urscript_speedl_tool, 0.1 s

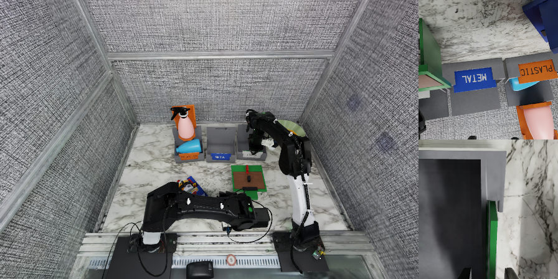R 235 779 591, 0 100 0, -8 0 -100, 24. L 51 706 312, -19 60 77, -98 -18 -10, 25. Camera 856, -1 75 66, 100 2 0

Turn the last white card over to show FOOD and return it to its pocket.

speedl(in_tool([-0.010, 0.010, 0.006, -0.10, 0.00, 0.00]), a=5) # right
rq_move(255) # right
speedl(in_tool([0.000, 0.000, 0.000, 0.00, 0.00, 0.00]), a=5) # left
rq_move(187) # left
